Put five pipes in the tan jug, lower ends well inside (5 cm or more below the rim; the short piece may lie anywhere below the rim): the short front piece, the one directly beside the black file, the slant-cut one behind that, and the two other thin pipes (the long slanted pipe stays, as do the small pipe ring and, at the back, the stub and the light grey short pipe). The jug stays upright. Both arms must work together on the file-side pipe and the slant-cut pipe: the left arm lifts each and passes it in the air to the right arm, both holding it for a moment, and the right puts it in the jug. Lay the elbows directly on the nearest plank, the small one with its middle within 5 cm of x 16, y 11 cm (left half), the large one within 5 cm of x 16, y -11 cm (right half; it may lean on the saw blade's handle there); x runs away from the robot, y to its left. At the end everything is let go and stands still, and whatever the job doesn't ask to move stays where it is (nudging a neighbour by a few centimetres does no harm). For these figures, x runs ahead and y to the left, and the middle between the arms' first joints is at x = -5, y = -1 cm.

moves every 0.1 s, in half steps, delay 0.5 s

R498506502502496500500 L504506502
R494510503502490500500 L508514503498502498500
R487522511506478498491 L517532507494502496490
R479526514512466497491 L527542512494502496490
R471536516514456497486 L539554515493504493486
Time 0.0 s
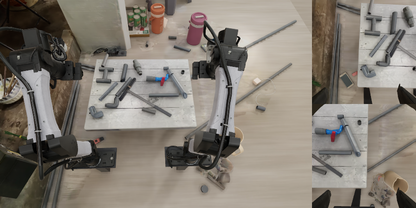C562 R558651364500589545600500500092 L420648361499588548600499505092

R465538513516448497490 L541560513491502493491
R463538515518444497486 L541562513491502491487
R461540515518440497491 L543564514491502491490
R460540517518440497487 L543566516489502491486
R462540517518440497491 L545568516487502493490
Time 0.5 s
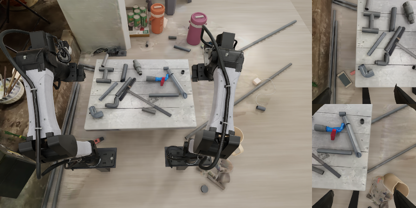C562 R557659367496589546599499511079 L424655363502590544600496502078

R462540517520440498487 L545570518487502491489
R462540517520440498491 L545572516487502491494
R462542517518440497489 L545572516487502491500
R464546519518440497493 L549572516487504489500
R464548519518440499500 L549572514487504489500
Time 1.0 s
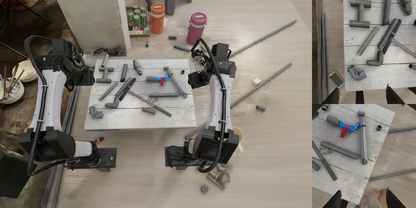C562 R551671371481585549590496543057 L432669367508593537600491499056

R462550519518440499500 L551570512487504489500
R462548519518440499500 L553570512487504487500
R462548519518440499500 L553570514487506487500
R460546519520440500500 L551572512485506487500
R460546519520440500500 L551572510485506489500
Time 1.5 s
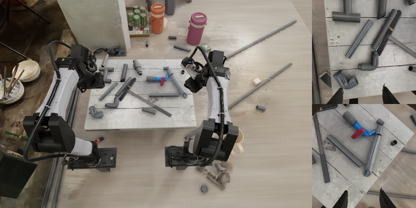C562 R545680374467582548573490568043 L439683370512595530599488498051

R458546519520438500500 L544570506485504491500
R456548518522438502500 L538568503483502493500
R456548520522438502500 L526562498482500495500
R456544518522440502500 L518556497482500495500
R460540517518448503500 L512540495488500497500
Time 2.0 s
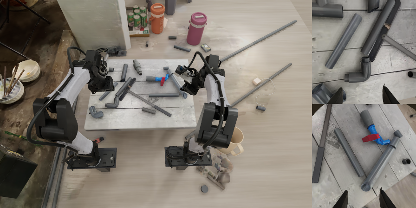C562 R541692378454579540547483587043 L448698374519596521598482495051

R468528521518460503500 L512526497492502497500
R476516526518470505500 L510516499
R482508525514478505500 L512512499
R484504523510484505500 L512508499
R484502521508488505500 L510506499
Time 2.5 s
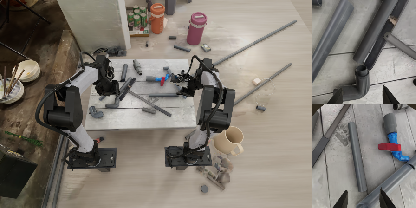C562 R535707379442578524513480597043 L452712375521597509598480497051

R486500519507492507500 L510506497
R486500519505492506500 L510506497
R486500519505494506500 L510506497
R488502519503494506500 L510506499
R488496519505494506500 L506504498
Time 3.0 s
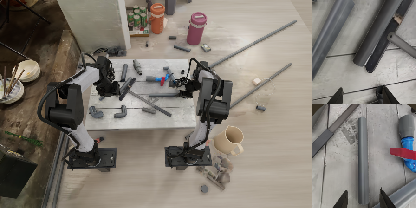C562 R533714380439577518502479598043 L452713375520598508598480497051

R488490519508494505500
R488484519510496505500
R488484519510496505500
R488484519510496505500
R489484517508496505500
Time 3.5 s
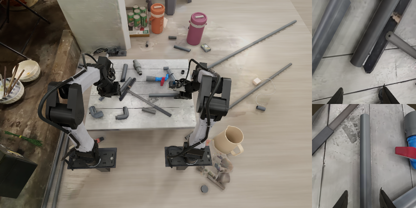C562 R533717380438577516501481598043 L453713375521597508598479497051

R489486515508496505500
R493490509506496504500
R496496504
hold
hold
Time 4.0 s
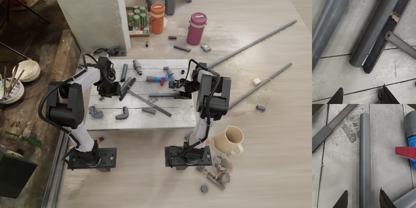C562 R533717381438577516501480598043 L453714374522597507598478497051

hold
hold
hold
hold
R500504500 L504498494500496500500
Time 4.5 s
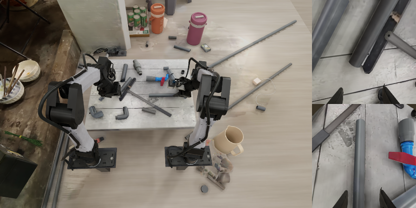C562 R532715382436575517500477597043 L453714374522597507598478497051

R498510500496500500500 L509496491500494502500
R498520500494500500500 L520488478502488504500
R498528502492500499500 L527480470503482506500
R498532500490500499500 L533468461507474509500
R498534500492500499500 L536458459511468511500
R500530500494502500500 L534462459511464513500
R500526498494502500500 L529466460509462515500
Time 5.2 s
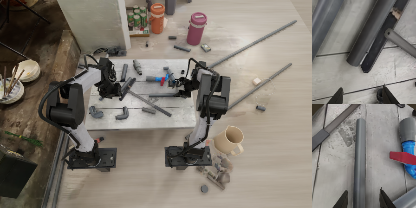C562 R532716382436575516499478598043 L455715373522597506598478498051

R500518496494502500500 L517482467505464514504
R500516494494502500500 L506494474503468514500
R502516494494502498493 L493506485499474514500
R502516494494502498493 L488512495499482514500
R504516494494502496486 L484512501497488512500
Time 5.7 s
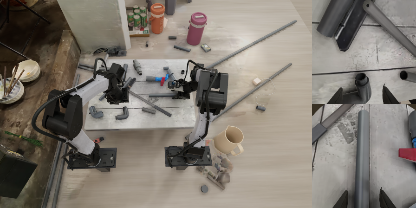C562 R531722382435575512499483599043 L465711363517598509598482508051

R504516494494502496489 L484516501497494512500
R506514495497502494478 L486510501499496510500
R506514495497502494483 L486504501501498508500
R506512495497502494488 L488502501501498508500
R506512495496500496489 L488502503502498506500
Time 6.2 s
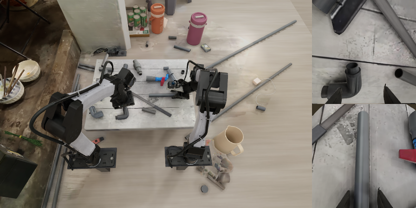C562 R530723382433574512499484599031 L469712358510599509597488522054

R505512492496500496489 L490500503502498506500
R504506494 L488500503502498506500
R504500494500500496490 L490500503502498506500
R506484497504500494490 L492500501
R506470497508500495490 L494500500
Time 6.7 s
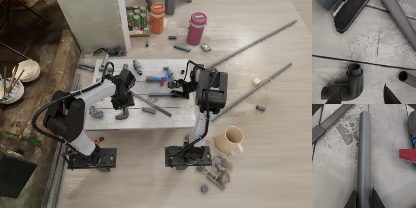C562 R530723383433574512500484599021 L469713358509599508597489523054

R506448498515500493490
R508424503521500494490
R504412504524500496490
R496410504526500502490
R492418501522498506490
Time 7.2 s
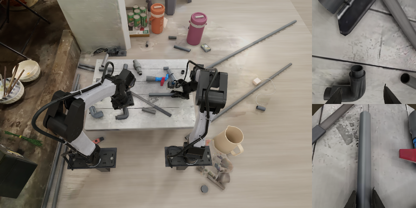C562 R530723383434574512500484599021 L468713358507599509597491524054

R490438495515498507490
R488444495513498509490
R488442495513498509490
R488440495513498509490
R488442495513498509490
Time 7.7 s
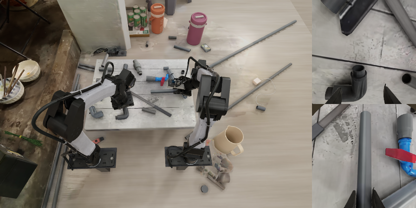C562 R533714384440577520499473596021 L467713358506599509597492524054

R488444495513498509490
R488444495511498509490
R488444495511498509490
R488448495511498509490
R488452497511498509490
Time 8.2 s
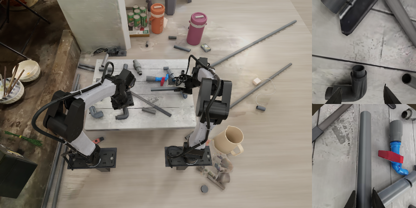C562 R533710385441577524498469595021 L467713358506599509597492524054

R488456497509498509490
R488458495509496509490
R488460495509496511490
R488458497509496511490
R488464499507498511490
